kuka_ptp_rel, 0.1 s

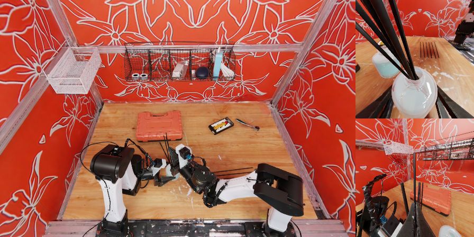R joints 67 103 44 67 29 0, 262 100 213, 79 60 10, 61 -79 -5, 2. L joints -11 114 16 73 67 24, 248 101 42, 20 -97 -17, -98 -20 0, 67. Camera -130 69 877, 65 0 -76, 0 -100 0

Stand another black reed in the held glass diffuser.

R: PTP_REL {A1 -0.02, A2 0.36, A3 -0.28, A4 0.66, A5 -0.02, A6 0.00}
R: GRIP(0.0)
L: GRIP(59.4)
